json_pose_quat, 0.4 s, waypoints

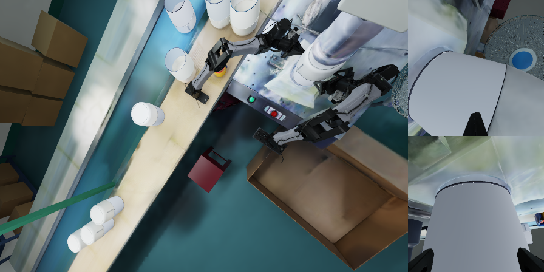R 410 -315 129, 28 61 -74, -88 48 6, 92. L 480 -141 124, 22 -93 -28, 33 -20 92, 0. Camera -38 -136 982, -19 21 -96, 54 -79 -28
{"right": {"position": [0.410, -0.315, 0.129], "rotation": [0.294, -0.467, 0.807, 0.210], "gripper": 0.092}, "left": {"position": [0.480, -0.141, 0.124], "rotation": [0.599, 0.774, 0.205, -0.014], "gripper": 0.000}}

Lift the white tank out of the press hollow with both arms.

{"right": {"position": [0.411, -0.291, 0.176], "rotation": [0.350, -0.467, 0.788, 0.199]}, "left": {"position": [0.469, -0.152, 0.167], "rotation": [0.638, 0.753, 0.158, 0.008]}}
